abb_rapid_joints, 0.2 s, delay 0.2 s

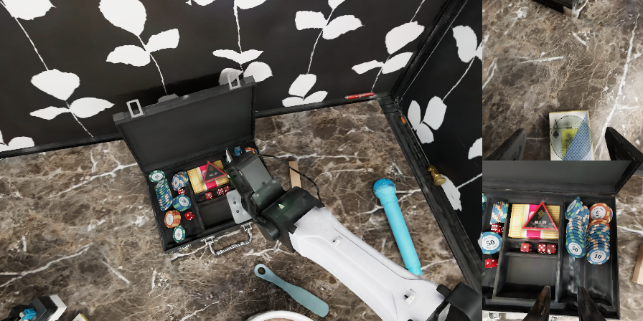R joints 29 122 97 -31 9 14, 487 -69 100, 56 13 -82, 21 -98 -2, 28. L joints 23 86 49 -43 37 72, 288 314 84, 36 -50 -79, -80 -60 2, 80. Camera 211 -9 766, 47 -9 -88, -19 -98 0
T_ROB_R: MoveAbsJ [28.7,121.7,96.9,-31.0,8.7,14.0], vmax, fine, tool0;
T_ROB_R: g_MoveTo 28.2;
T_ROB_L: MoveAbsJ [22.8,85.9,49.1,-43.2,37.1,72.4], vmax, fine, tool0;
T_ROB_L: g_MoveTo 80.2;

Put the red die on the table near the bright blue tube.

T_ROB_R: MoveAbsJ [33.5,135.0,113.2,-36.2,12.4,18.5], vmax, fine, tool0;
T_ROB_R: g_MoveTo 27.4;
T_ROB_L: MoveAbsJ [20.6,84.3,54.1,-48.0,40.4,72.1], vmax, fine, tool0;
T_ROB_L: g_MoveTo 80.0;
